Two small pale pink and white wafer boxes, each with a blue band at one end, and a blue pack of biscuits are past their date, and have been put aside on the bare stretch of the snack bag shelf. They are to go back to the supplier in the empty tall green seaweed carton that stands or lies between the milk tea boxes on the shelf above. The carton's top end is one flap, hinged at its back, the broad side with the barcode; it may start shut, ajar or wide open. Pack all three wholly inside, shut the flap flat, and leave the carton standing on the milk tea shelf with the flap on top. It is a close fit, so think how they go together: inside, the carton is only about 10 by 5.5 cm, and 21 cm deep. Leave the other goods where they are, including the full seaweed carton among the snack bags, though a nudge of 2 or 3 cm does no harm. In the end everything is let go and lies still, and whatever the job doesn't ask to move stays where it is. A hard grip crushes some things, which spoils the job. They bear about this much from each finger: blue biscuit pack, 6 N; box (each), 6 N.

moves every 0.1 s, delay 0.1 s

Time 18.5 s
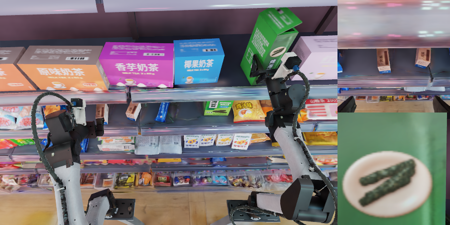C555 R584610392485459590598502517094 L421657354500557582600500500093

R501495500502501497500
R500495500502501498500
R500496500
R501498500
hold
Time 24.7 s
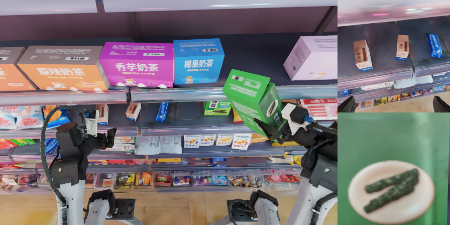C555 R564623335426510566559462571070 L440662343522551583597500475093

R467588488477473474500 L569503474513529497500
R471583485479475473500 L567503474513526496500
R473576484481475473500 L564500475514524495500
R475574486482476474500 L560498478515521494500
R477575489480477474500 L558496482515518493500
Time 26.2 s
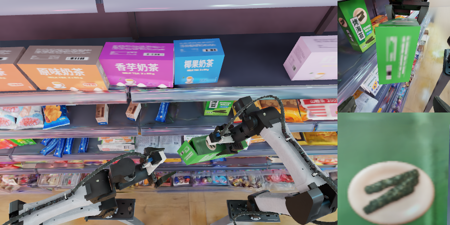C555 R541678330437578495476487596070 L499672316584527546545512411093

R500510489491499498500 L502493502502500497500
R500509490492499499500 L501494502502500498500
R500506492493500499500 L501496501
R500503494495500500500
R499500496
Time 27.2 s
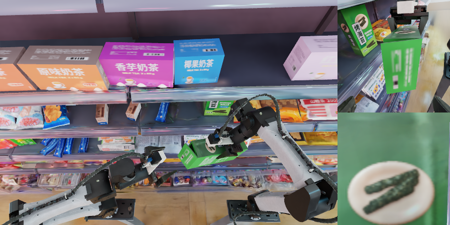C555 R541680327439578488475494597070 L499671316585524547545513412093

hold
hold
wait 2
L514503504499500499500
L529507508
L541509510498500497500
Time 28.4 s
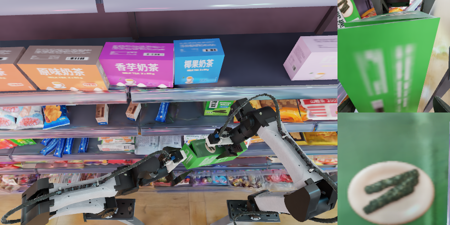C555 R541680327438578488475494597070 L516681320584531545543513411093

L507478492501499492500
L501482492501498494500
L497484490500499495500
L494484487500500495500
L492488484499500496500
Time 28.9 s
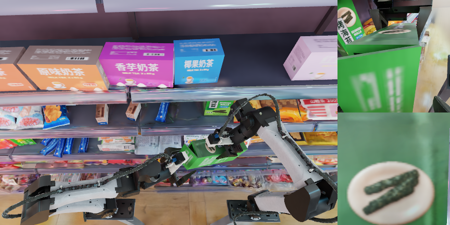C555 R541680327439578488475495597070 L517676317585524547545512412093

L492495481
L493502477
L493506476498499502500
L495509473498498503500
L497510473498497503500
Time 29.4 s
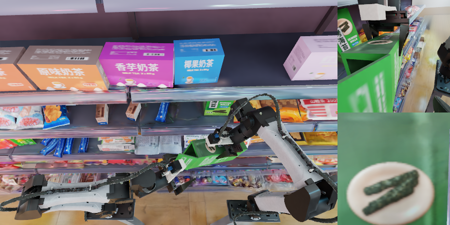C555 R541680327438578488475494597070 L516672307587521544542511410093

L501510472499496503500
L504510473499495503500
L506509479499495502500
L507503486499494500500
L504494495499494497500
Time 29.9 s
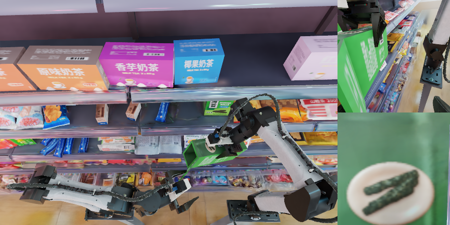C555 R541680327438578489475494597070 L519678294586526543541514410093

L502488499498495496500
L501487501498497495500
L501489501498498496500
L500491500499498497500
L500491499499499497500
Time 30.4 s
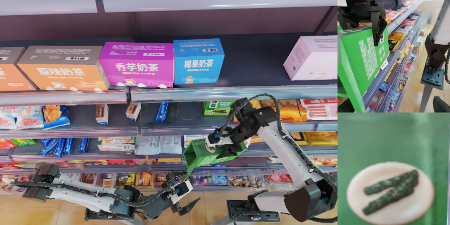C555 R541680327438578489475494597070 L519678294585525546544514411093

L501492499499499497500
L500495499
L500497499
hold
hold
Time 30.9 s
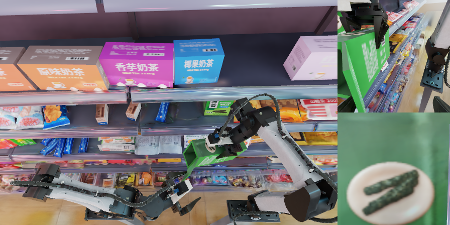C555 R541680327438578489475494597070 L519676294585524547545512412093

hold
L486497501500499500500
L472495502500497500500
L455499514499492500500
L446512526499487504500
L442529543500482509495
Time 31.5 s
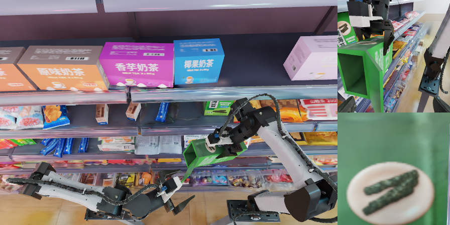C555 R541680327438578489475494597070 L509667296585516550550504413093

L442537552500479512495
L441539559499476512494
L442538557498477512500
L445538553497479511500
L448538549496482511500
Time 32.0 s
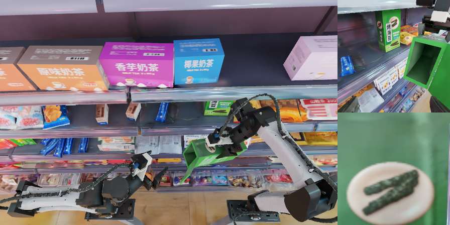C555 R541680327438578489475494597070 L484670321562516577578500437086

L451537546495485511495
L454535544494487510495
L458534541493490508495
L462532539492492506500
L463530538493493504500
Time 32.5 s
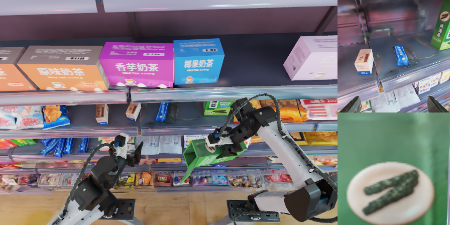C555 R541680327438578489475494597070 L456677344527522594596502471079

L462528538494493502500
L458526537496492500495
L455523537499491500495
L452520537500489500494
L450517538502488500500
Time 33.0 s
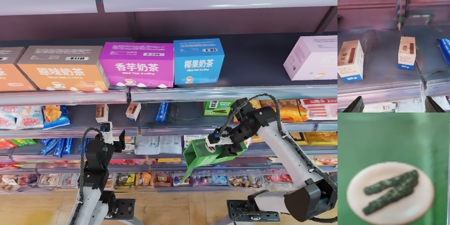C555 R541680327438578489475494597070 L431690362501534594600500498072

L451512536503487500500
L453507534504487501500
L464498527506491502500
L472488522508493502500
L484487513507496502500
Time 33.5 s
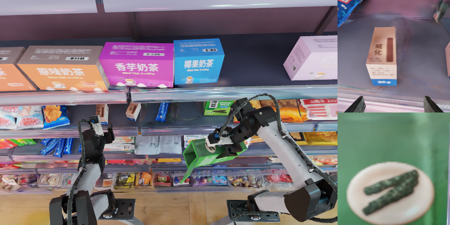C555 R541680327438578489475494597070 L416697372487536592599500514071

L493491507505499502500
L497496503
L497500501
L497502500
L498504500
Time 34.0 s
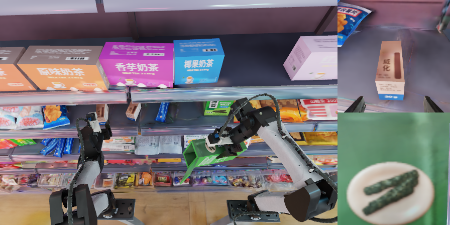C555 R541680327438578489475494597070 L414694374486531594599500515071

L499504500
L500504499
L500502499
L500502499
L501502499
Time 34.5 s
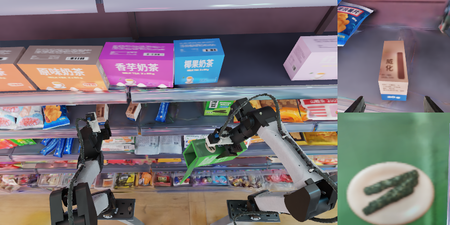C555 R541680327438578488475494597070 L413694374485532594599501516071

L501502499
L502502499
L501502499
L501502499
L501502499
L501502499
L500502499
L500502499
L500502499
hold
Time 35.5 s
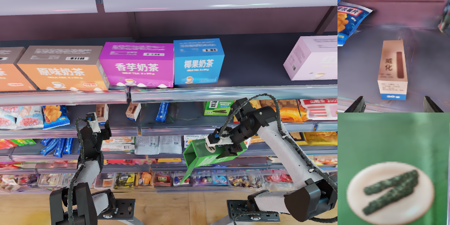C555 R541680327438578488475494597070 L414694374486532594599501515071

hold
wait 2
L499502506
L498505511
L496508520
L495504527
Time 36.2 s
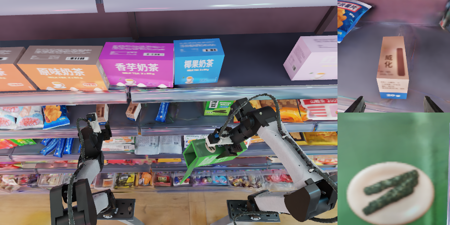C555 R541680327438578488475494597070 L413700376486537592599500515071

L494496533504500501500
L494489535506500501500
L495487530507499501500
L497488523506499501500
L499489515505499501500
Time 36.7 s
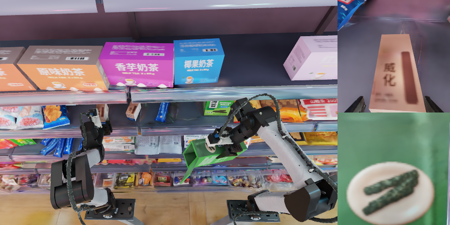C555 R541680327438578488475494597070 L411702384486536592599500515071

L500488511504499501500
L500489509504499501500
L500490508503499501500
L500491507
L500492507
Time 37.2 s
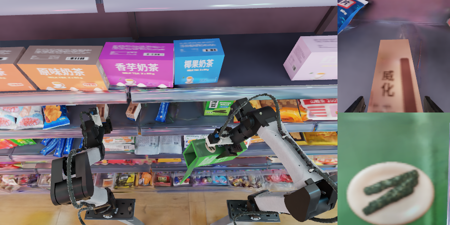C555 R541680327438578488475494597070 L411701386486534593599501515071

L500494506
L499497503
hold
hold
hold
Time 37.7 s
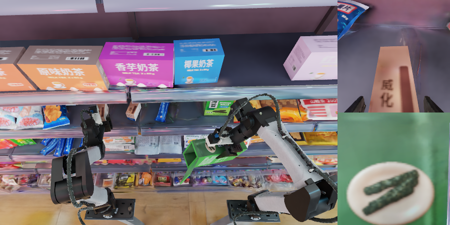C555 R541680327438578488475494597070 L411700387485533593599501515071

hold
L500500500500500499469
L500500500500500499469
L500500500500500500484
hold
hold
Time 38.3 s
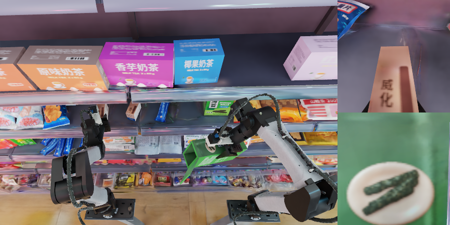C555 R541680327438578488475494597070 L411700387485533593599501516042

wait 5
L500500500500501500506
L500500500500501500506
hold
hold
hold
hold
L501500500500500500491
L501500500500500500491
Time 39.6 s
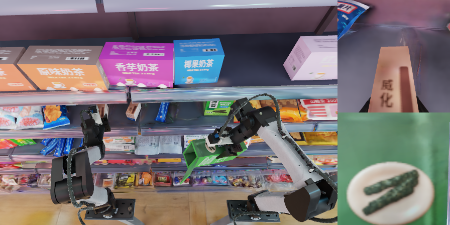C555 R541680327438578488475494597070 L411700387485533593599501515041

L500500500500500500495
hold
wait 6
L500500500500500500507
L500500500500500500507
hold
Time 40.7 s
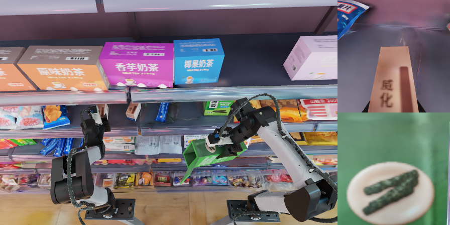C555 R541680327438578488475494597070 L411700387485533593599501515045

hold
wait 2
L500500500500500500491
L500500500500500500491
L500500500500500500495
hold
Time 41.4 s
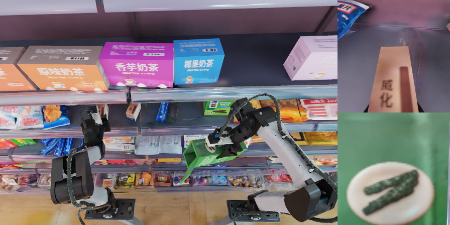C555 R541680327438578488475494597070 L411700387485533593599501515038

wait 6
L500500500500500500507
L500500500500500500506
hold
hold
hold
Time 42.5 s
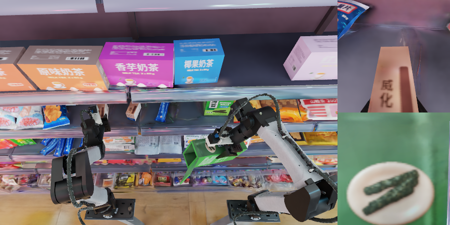C555 R541680327438578488475494597070 L411700387485533593599501515044

hold
L500500500500500500492
L500500500500500500492
L500500500500500500495
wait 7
L501494495
L502487490
L502484487
